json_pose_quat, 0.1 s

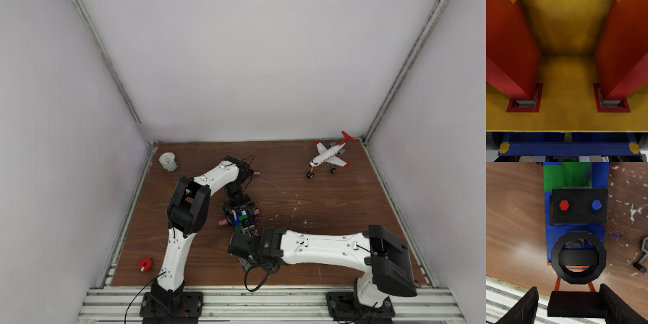R 131 30 86, 28 14 -95, 36 -93 -3, 66. L 277 76 46, -48 -17 -86, 34 -94 0, 72. Camera -110 37 879, 64 3 -77, 1 -100 -4
{"right": {"position": [0.131, 0.030, 0.086], "rotation": [0.043, -0.972, -0.177, -0.151], "gripper": 0.066}, "left": {"position": [0.277, 0.076, 0.046], "rotation": [0.044, 0.949, 0.168, -0.263], "gripper": 0.072}}

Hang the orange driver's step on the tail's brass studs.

{"right": {"position": [0.127, 0.022, 0.084], "rotation": [0.028, -0.973, -0.179, -0.139]}, "left": {"rotation": [0.044, 0.949, 0.169, -0.262], "gripper": 0.062}}
